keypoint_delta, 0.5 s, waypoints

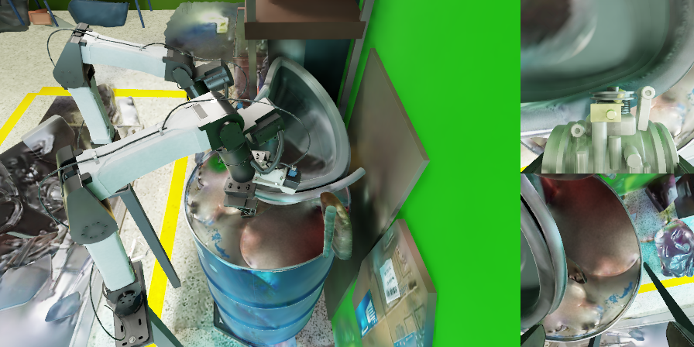R -10 568 414, 25 97 6, -24 12 -96, 91. L -106 651 682, 38 91 -15, -29 -4 -96, 77. Camera 858, 0 77 64, 100 0 0

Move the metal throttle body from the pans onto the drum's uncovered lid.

R500500500501500504499501496 L436512464531494517513488500
